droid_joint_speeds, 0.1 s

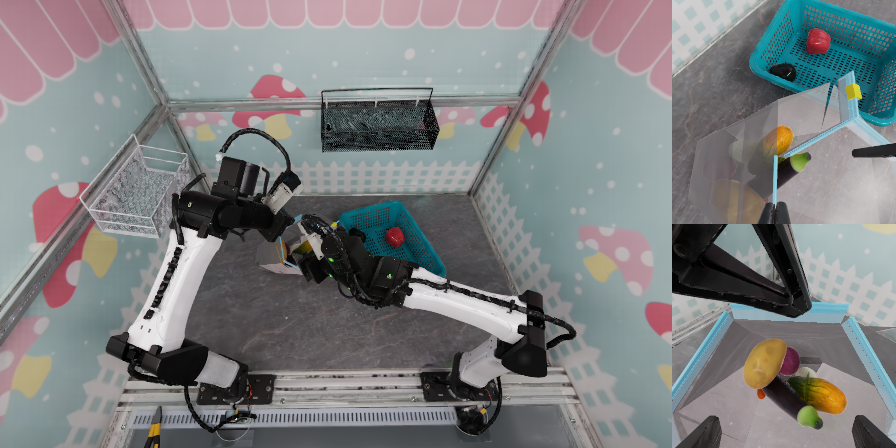R joints 66 88 85 -22 23 7, 252 95 319, 69 60 -40, 67 -74 5, 76. L joints -20 84 110 -75 17 23, 303 143 359, 48 -49 -73, -74 -67 -4, 1. Camera -132 34 876, 63 -1 -77, -1 -100 0

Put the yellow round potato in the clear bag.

[-0.03, -0.01, -0.01, 0.01, -0.02, -0.01, 0.19, 0.00, 0.00, 0.00, 0.00, 0.00, 0.00, 1.00]
